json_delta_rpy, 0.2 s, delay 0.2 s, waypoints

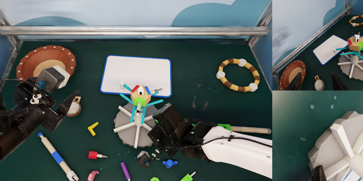R 243 -65 29, 32 34 -88, 62 63 47, 0. L 263 170 320, 86 -42 -30, -51 -76 -40, 55. Camera 4 10 703, 54 -1 -84, -1 -100 1

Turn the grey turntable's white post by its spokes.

{"right": {"position": {"x": -10.0, "y": 0.1, "z": 30.0}, "rotation": {"roll": -0.4, "pitch": 0.3, "yaw": -0.2}}, "left": {"position": {"x": -2.0, "y": -2.0, "z": -2.0}, "rotation": {"roll": 0.2, "pitch": -0.4, "yaw": -1.4}}}
